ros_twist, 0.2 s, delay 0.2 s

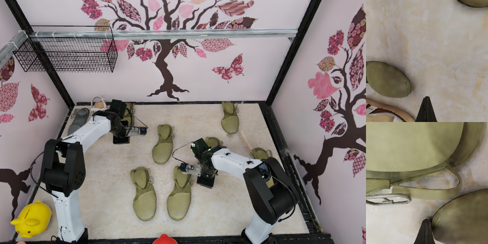R 262 -159 19, 8 5 -100, 95 -30 6, 0. L 462 200 71, 33 -7 -94, -94 -7 -33, 0. Camera -124 -50 884, 64 -2 -77, -3 -100 1

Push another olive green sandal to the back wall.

right_twist: {linear: {x: 0.006, y: -0.005, z: -0.001}, angular: {x: 0.00, y: 0.00, z: 0.01}}
right_gripper: {position: 0.000}
left_twist: {linear: {x: -0.071, y: -0.077, z: -0.001}, angular: {x: -0.03, y: 0.05, z: -0.10}}
left_gripper: {position: 0.000}
